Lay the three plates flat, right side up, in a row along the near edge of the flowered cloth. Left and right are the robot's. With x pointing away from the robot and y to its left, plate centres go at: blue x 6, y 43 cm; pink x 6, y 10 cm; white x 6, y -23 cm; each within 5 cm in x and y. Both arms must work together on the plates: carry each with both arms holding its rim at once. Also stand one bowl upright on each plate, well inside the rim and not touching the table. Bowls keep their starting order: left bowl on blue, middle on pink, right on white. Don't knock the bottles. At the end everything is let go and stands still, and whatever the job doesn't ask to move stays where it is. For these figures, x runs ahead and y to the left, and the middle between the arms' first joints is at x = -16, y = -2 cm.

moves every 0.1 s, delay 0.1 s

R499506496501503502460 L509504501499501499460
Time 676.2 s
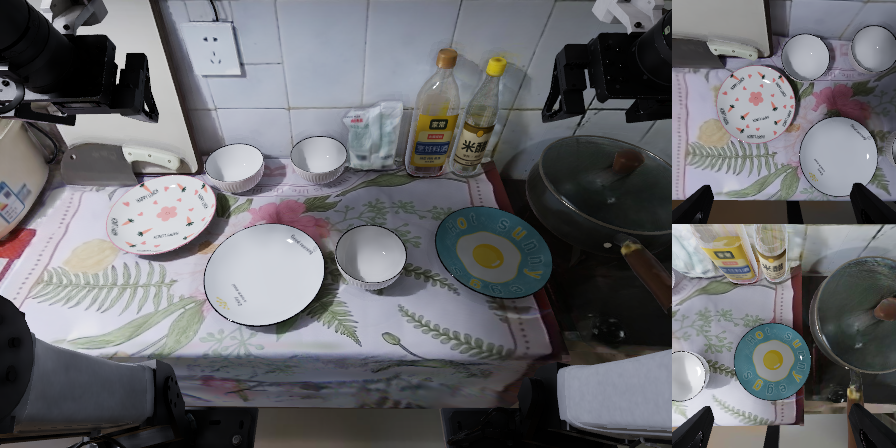C550 R571564344500588547600502498095 L434564344500588547600499501095

R498513493501506503460 L518508502498502498460
R496518489503511506465 L530514503497503496464
R496515489506514507486 L537516503497503495484
R497512491508515507493 L536515504497502494492
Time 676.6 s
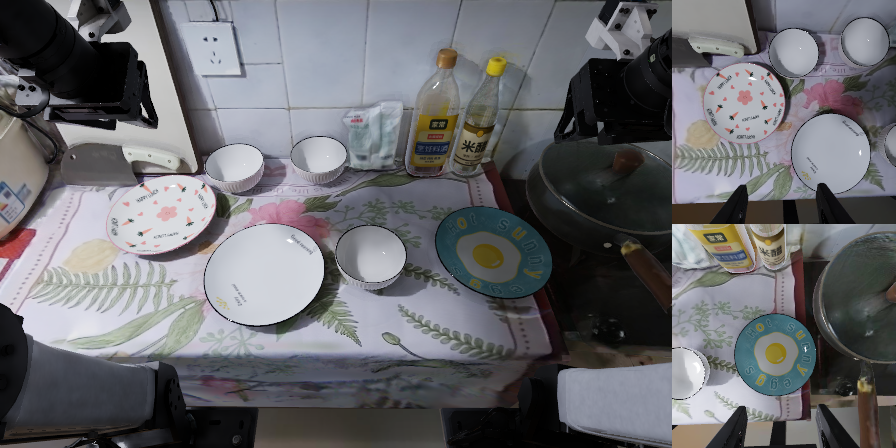C550 R570571341499590544600505492046 L440567344504589545600497497044

R497511494508516507500 L536514504497502494500
R498511496508517508500 L536513505497502493500
R498512496508517508500 L540517505496503493500
R498505500507513506500 L527513505497501494500
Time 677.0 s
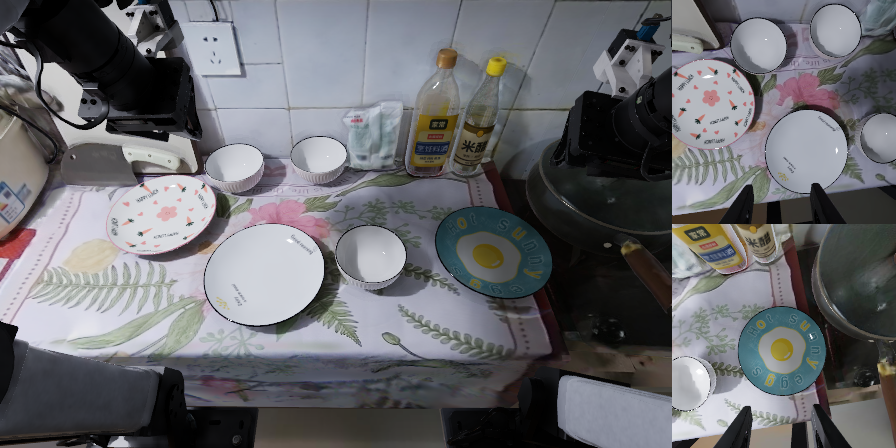C550 R569577336500588547597513477042 L452572345512591541599491491040

R498505500507513506500 L529514505496501493500
R498506500507514506500 L533513506496502492500
R498512496506515507500 L541517505494504491500
R498511495507516508500 L546520505493506490500
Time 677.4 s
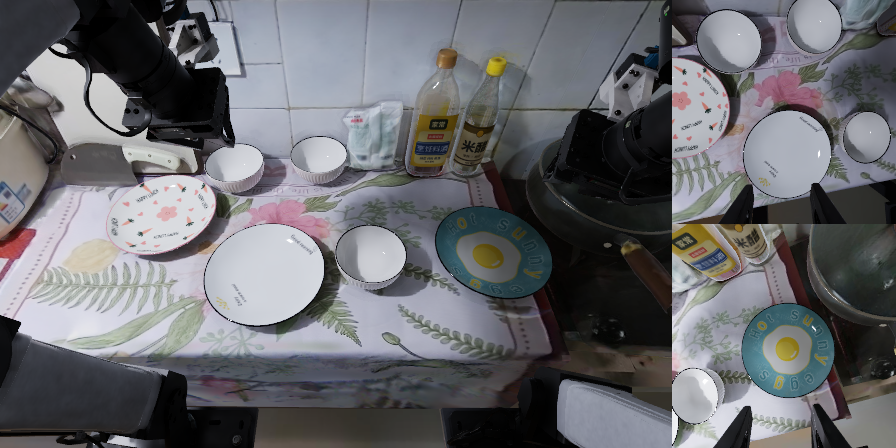C550 R568582334500587550592520466042 L462576347518591537598486487040

R499510496508517507500 L545520505493506489500
R498510496507518507500 L546518505493506489500
R499510497507518507500 L546517505493506489500
R500510497507518508500 L547517504493507489500
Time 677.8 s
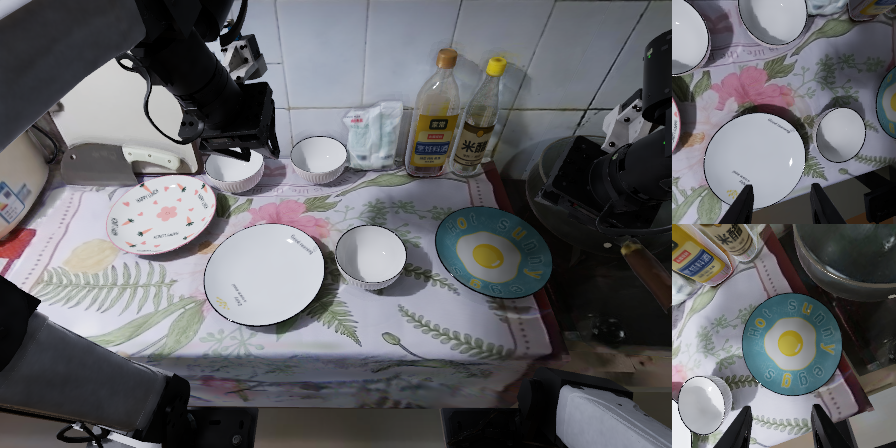C550 R567587331500586552585527454042 L473582348526592530596478482040

R501511497507519508500 L547518504493507488500
R500511497507518508500 L548518503492507488500
R500511497507518508500 L548518503492507488500
R501511497507519507500 L548517503492508488500
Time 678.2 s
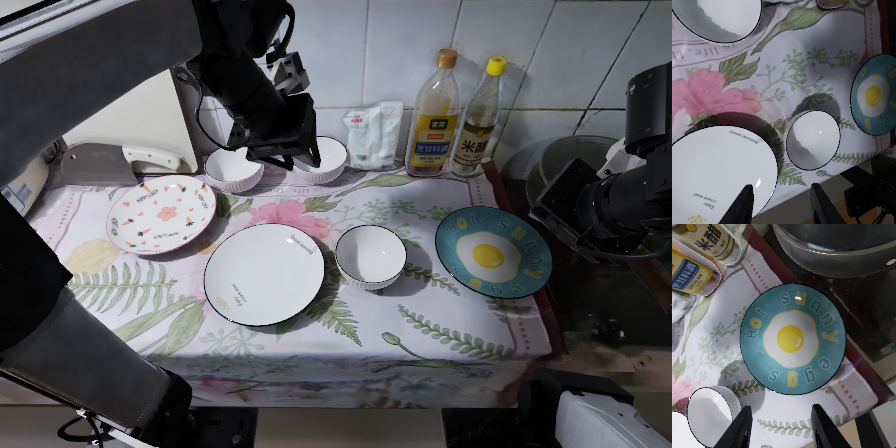C550 R566594328502584554572536441042 L489589351538590520591467475040

R501511497507519507500 L548516503492508488500
R501511497507519507500 L549514503493508488500
R502511497507519508500 L549512504493508488500
R502512497506519508500 L550510505494508487500
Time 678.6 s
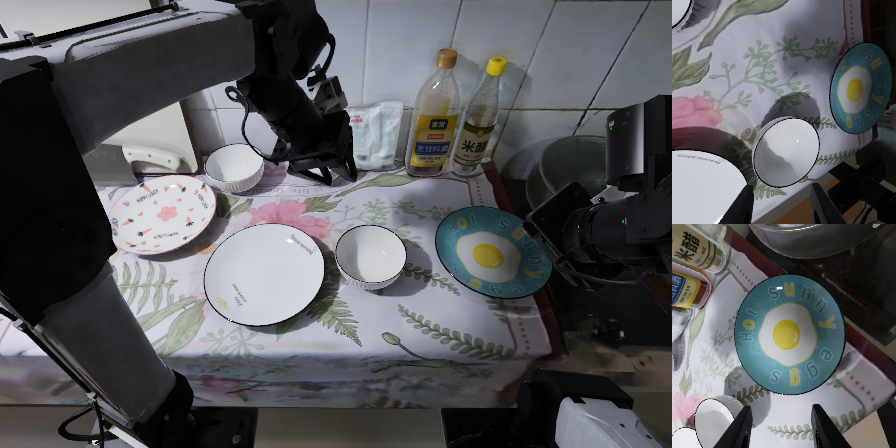C550 R565599325504583556558543431042 L502597351547588508586457471040

R502512497506519507500 L549510505494507487500
R502512497507519507500 L549511504494507487500
R502515496506520507500 L549513503494508488500
R503515496507521507500 L549513504494508488500
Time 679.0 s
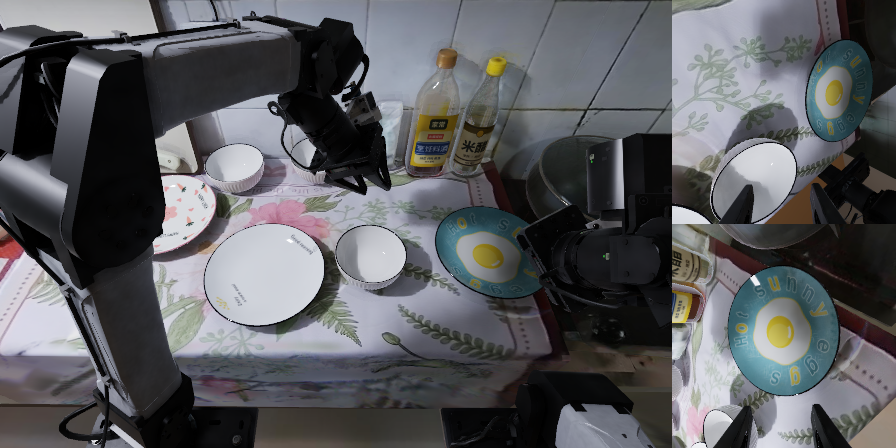C550 R564605322507581558543550425042 L515603353555584499579448468040

R503514496507521507500 L548514504494508488500
R504515496507521508500 L546516503494507488500
R505515497507520507500 L543516502494506489500
R505514497506519506500 L539514502495506490500
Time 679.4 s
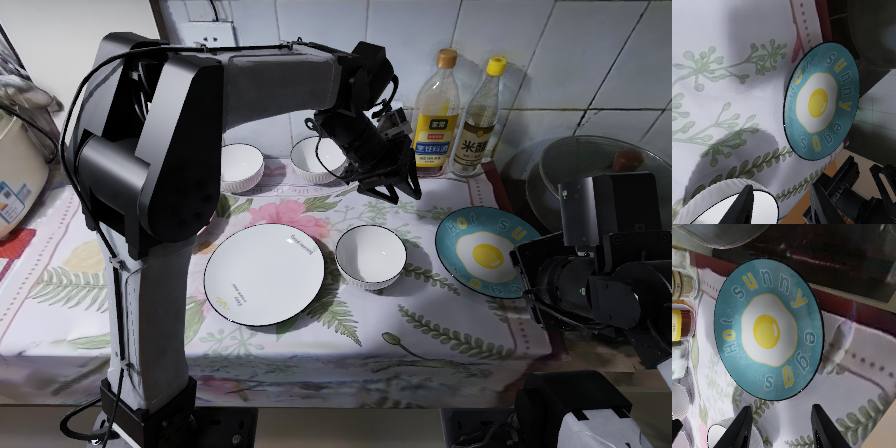C550 R563612319510580559526555421042 L528610355561579491572440466040

R504511499506516505500 L533510502496505491500
R505508500506514504500 L525509501497504492500
R506507501506513503500 L519508500497503493500
R505506502505511502500 L516508499497503494500
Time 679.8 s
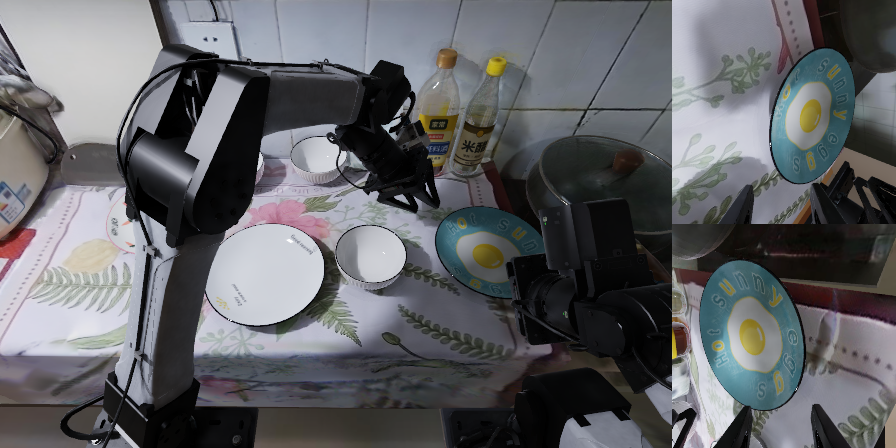C550 R562617318512580559512558419042 L536616356565575486567435465040

R504504502504509501500 L514508499497503495500
R505503502504507501500 L512508498497503496500
R505502502504507500500 L512506498497503496500
R505503502504506500500 L512505498497503496500
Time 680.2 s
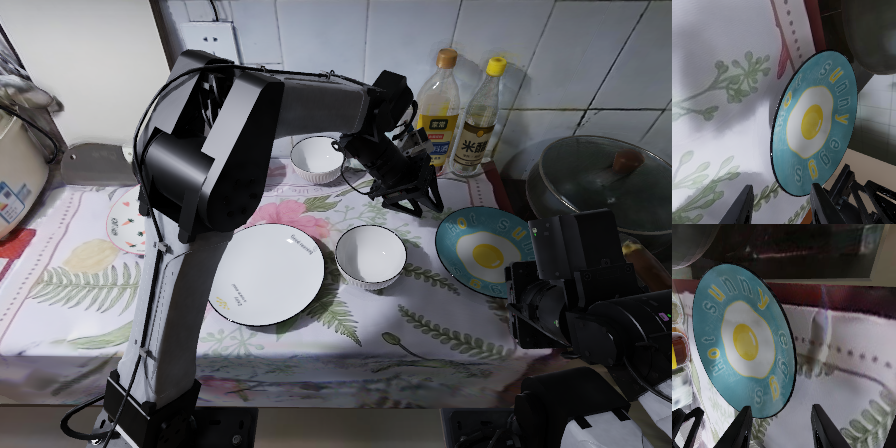C550 R562620318513580559505559419042 L538620357566573484565433465040

R504503502504506500500 L512504498497503496500
R504502502504505500500 L511504498497503496500
R504499502503504499500 L509502497498502497500
R504497503503503499500 L507500497498502497500
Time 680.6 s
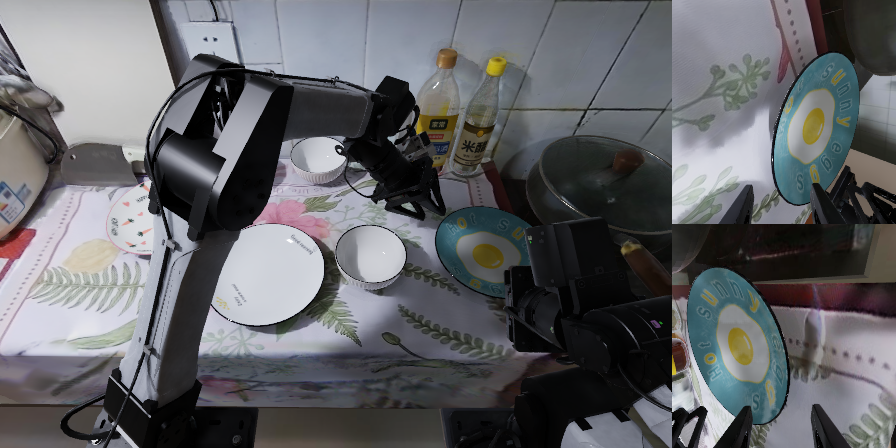C550 R563622317514579559500560420042 L540622357567572483564432465040

R504497503503503498500 L506498497498502497500
R504497503503502498500 L506499496498502498500
R504497502502502498500 L505499496498502498500
R503498501 L505499496498502498500
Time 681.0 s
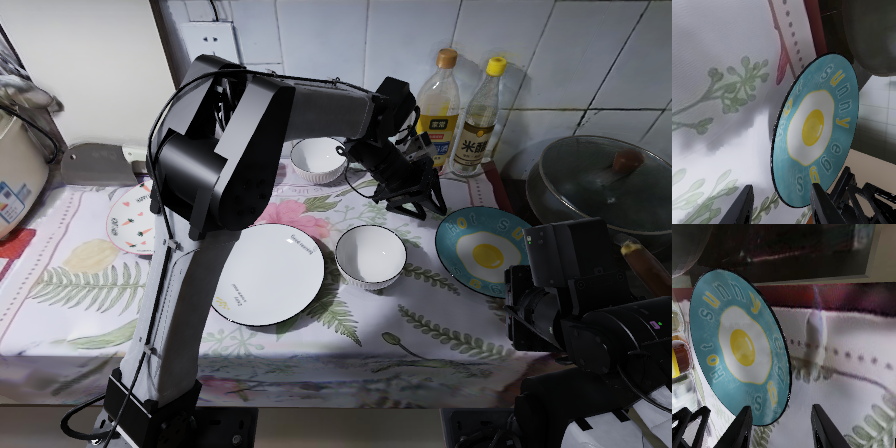C550 R563622318515579560499561421042 L540622357568572483564431465040

R503498501 L505499497498502498500
R501499501 L503500498
hold
L499500498
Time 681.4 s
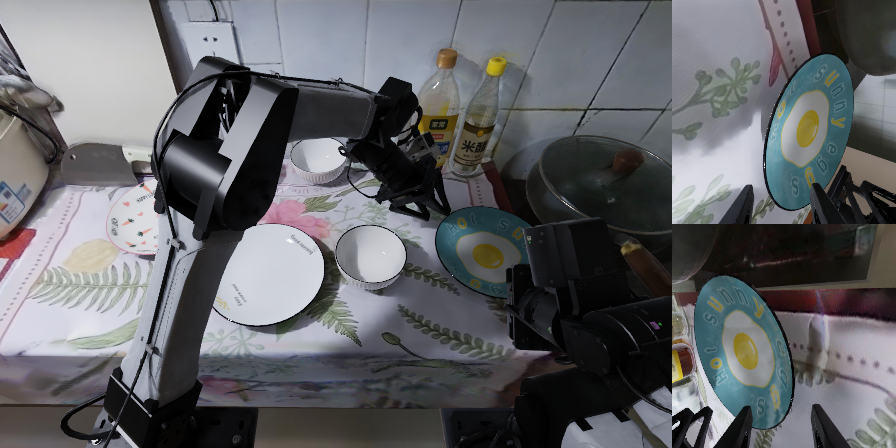C550 R564621318517578560499561421042 L541621357569570481562430465040

hold
hold
hold
hold
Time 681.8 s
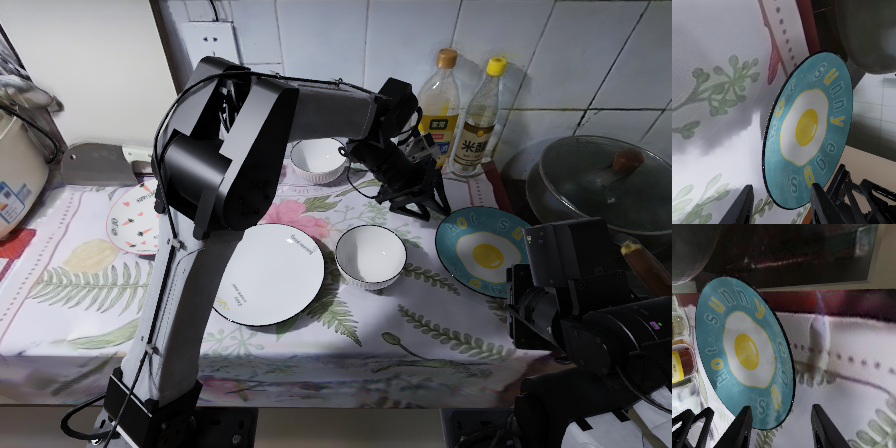C550 R564621318517578561499562421042 L541621356569570480562429465040

hold
hold
hold
R499508501 L500508501
R498516502 L499515501
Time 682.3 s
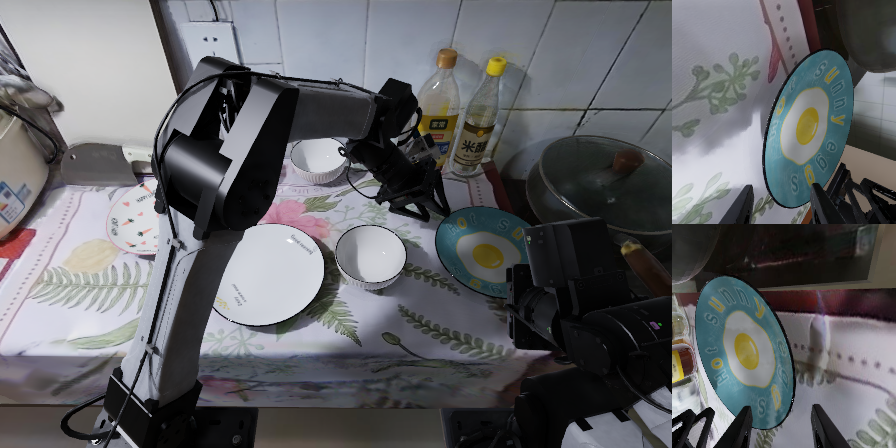C550 R564622318517578561499562421042 L541622356569570480562429465040

R498522504 L500522500
R499521507 L501527499
R501514511 L505526497
R502510514 L509521496
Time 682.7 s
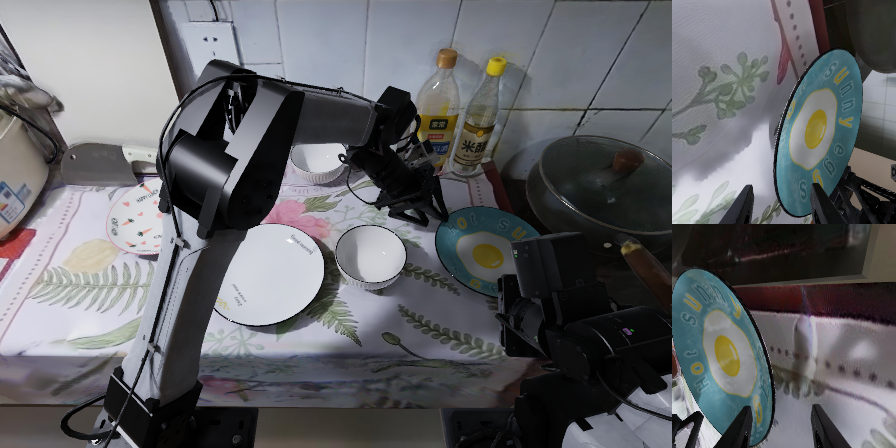C550 R563629318516579559500560420042 L541626356569570480562429465040

R502505515 L511515496
R501504514 L510512497
R499502512502498501500 L506511498
R498502510502498501500 L504511499499497501500
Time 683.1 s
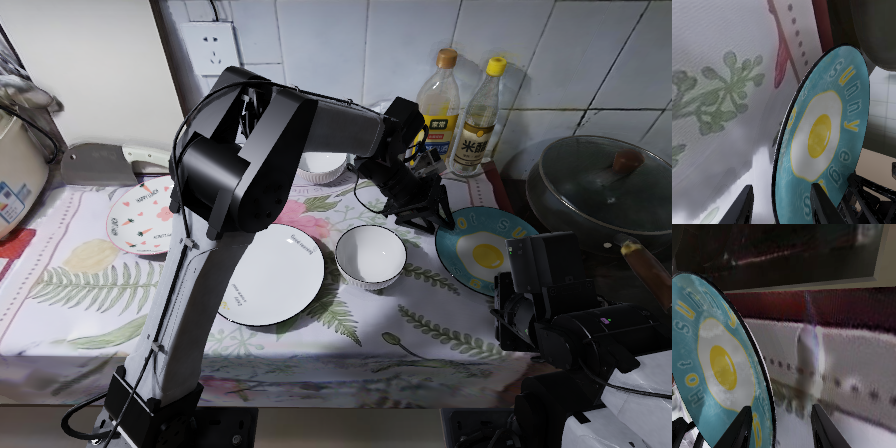C550 R564632321518578559498561421042 L545629355569569479560429463040

R498501506501497500489 L501510500499497502489
R498501504500497500489 L500510500499497502489
R498501502500498500493 L499510500499498502493
R498501501 L498510500499498502500
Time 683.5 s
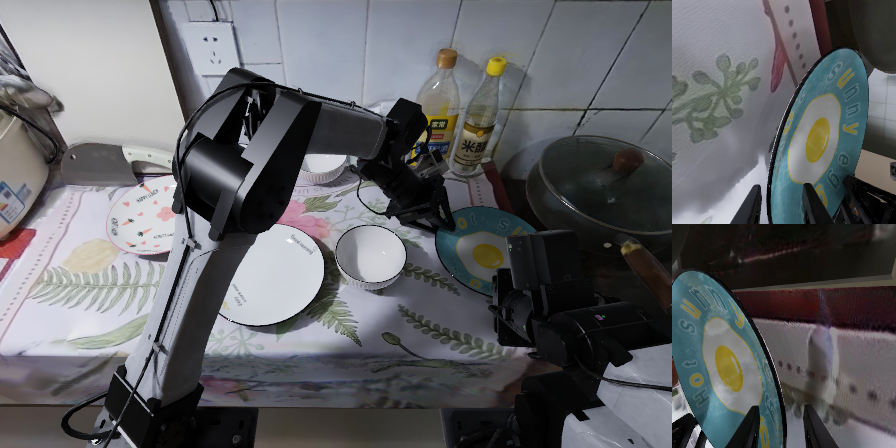C550 R564632323518577561499562422032 L546629355570569480560429463030

R499502500 L498510500
R500502499 L498509500
R499502499499499501469 L498508500500498502472
R499502499499499501469 L498506500500498502472
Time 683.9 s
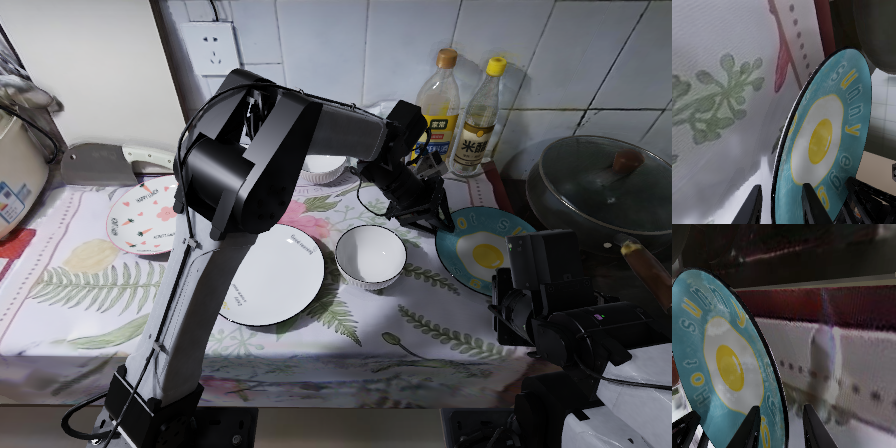C550 R564632324517577561499562422022 L546630355569569480561429464020

R499501500499499500488 L499503500500499501490
R498503498498498500493 L499503499
R498503497498498500493 L499502499
R498503497498498500493 L499502499
